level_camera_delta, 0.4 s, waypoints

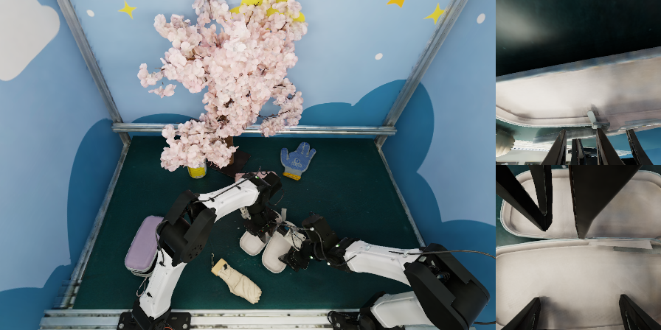R 157 872 346, -52 79 32, 53 1 85, 79. L 86 847 378, 27 93 -26, 76 -5 65, 28. Camera 891, 2 78 63, 100 -3 0

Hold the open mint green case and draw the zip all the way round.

R516519483494501494501 L508498508486482502501
